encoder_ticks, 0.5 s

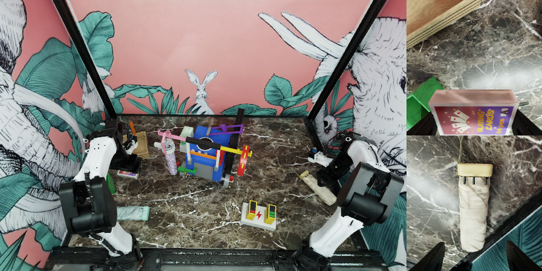R joints -28 105 81 -66 0 -64, 294 -464 90, -1 0 -100, 57 -82 -1, 71. L joints 8 93 77 -66 2 22, 314 360 131, 12 -1 -99, -18 -98 -1, 81. Camera -122 55 888, 63 0 -77, 0 -100 1
1733,3239,2967,1295,2049,1322,71,2137,3109,2925,1293,2073,2294,81

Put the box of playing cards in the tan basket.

1733,3239,2967,1295,2049,1322,72,2154,3271,3133,1271,2059,2171,70
